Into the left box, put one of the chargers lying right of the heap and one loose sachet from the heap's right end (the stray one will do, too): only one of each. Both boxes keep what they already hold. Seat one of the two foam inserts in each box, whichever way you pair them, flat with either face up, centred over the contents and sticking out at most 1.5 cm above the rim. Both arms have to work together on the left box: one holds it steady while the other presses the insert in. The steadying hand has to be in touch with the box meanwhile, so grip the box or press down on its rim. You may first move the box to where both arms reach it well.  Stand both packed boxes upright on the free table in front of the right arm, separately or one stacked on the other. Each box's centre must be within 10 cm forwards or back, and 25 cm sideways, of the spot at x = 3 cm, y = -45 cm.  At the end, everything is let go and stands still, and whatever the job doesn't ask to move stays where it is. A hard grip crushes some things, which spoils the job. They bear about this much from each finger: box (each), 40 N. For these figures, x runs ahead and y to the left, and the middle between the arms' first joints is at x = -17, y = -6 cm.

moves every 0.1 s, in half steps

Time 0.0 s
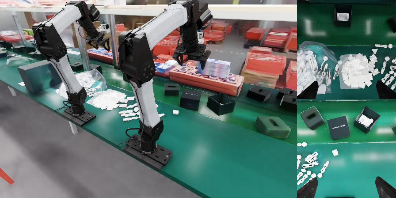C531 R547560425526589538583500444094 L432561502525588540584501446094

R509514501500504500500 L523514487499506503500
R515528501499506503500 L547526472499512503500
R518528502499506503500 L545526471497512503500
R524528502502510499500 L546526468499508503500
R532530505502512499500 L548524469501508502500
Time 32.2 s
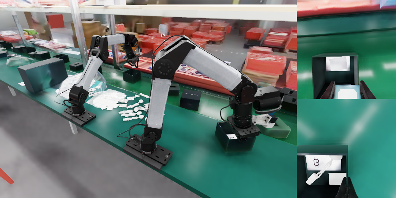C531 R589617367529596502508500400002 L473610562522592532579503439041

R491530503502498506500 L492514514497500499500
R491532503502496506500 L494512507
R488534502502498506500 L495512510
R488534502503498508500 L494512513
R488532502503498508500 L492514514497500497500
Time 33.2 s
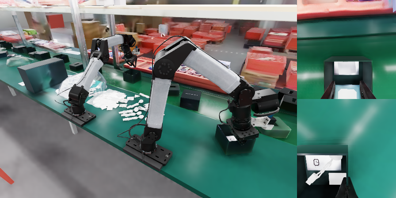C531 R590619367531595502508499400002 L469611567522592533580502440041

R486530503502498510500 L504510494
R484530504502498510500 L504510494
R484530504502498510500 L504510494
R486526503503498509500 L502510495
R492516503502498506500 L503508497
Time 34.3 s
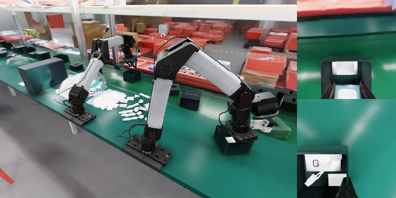C531 R589622367529596503508500400002 L469613567523592531580501440041

R492508503
R492508501
R492508503
R492508501
R492508501
R492506503 L501496502
R492506503 L501496502
R492506501 L501496502
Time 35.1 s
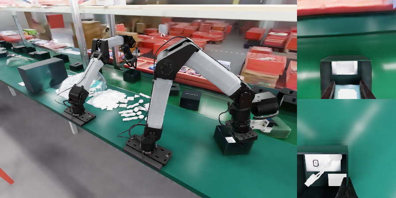C531 R589622367529596503508500400002 L469613566523592531580500440041

R496504501501500502538 L497508497
R500500500500500500538 L491522493
R510476498499502492521 L491526493
R530440493496504478500 L495504504511500496500
R536424493495504470500 L505484519519500493500
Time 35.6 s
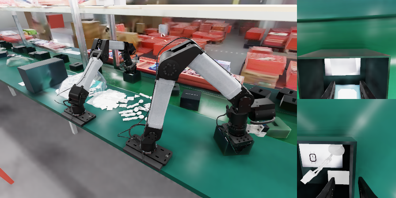C531 R585626368521598505510503401039 L467627562520595524580499440041

R538412493496504465500 L506478523519500493500
R538404493495504463500 L509482524519502493500
R540402492495504463500 L505494519515500494500
R538406493495504463500 L503502514511500496500
R535406491496504465500 L504500516511500496500
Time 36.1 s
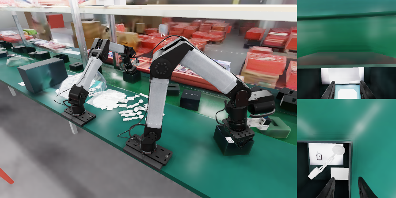C531 R586619368529595504510501401039 L467633563521594527580500440041

R541404496493500464500 L504486518511500496500
R547404500493496464500 L504480516509500497500
R558412508491490465500 L502474512509502497500
R571414514489484466500 L502476510508500497500
R583416523487478464500 L500476506506500498514
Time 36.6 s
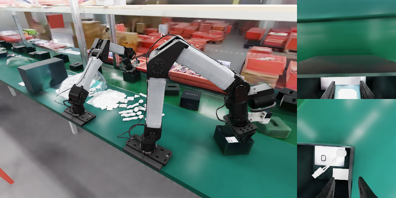C531 R589614370535594505517498401039 L468634564522593529580500440043

R588424525486476467500 L500472506506500498512
R585436522485476471500 L502450510509502497507
R584440520485476471500 L502428512515502494500
R584436520485476469500 L503410514517500494500
R587434521486476469500 L505404513519500493500
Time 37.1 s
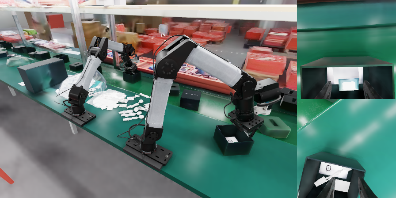C531 R597614376537593507535493407039 L468625566524591535580501440052

R587434523486476469500 L506412504517502494500
R589436523486476469500 L507418495515502494500
R582436521486478469500 L512438464509504497500
R577438519489480470500 L516458434504508500500
R572436516489484470500 L521472418501510502500
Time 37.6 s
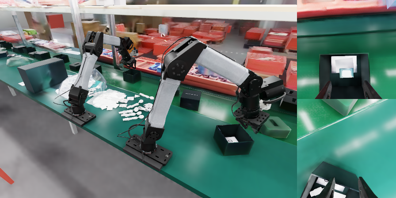C531 R605614381538592509551487415039 L468612560527588540579503439052

R574438516491484469496 L532478414501510502500
R572438516491484469500 L533480415503510501500
R573438518492484471500 L529480417503508501500
R564436513494490472500 L519484448
R565436515494490472500 L520486450503502501500
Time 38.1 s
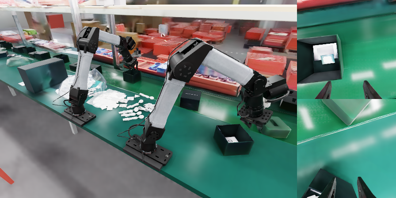C531 R610614384539591510560483422036 L473609543530588537574503433052

R563440515494490472500 L519494442503502501500
R568442518494486472500 L521500418499504503500
R561442514495490474500 L520496439
R561440516494490472494 L522492445503504501500
R564438519496488472494 L521498441503502501500
